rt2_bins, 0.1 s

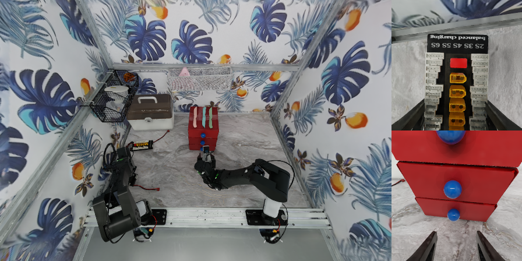R 314 2 95, 95 6 -31, 7 -100 2, 50. L 183 451 58, 8 43 -90, 99 -16 1, 70. Camera -127 56 862, 63 0 -77, 0 -100 0

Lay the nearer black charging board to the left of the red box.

0 128 128 128 128 128 128 118 133 122 128 128 128 119 174
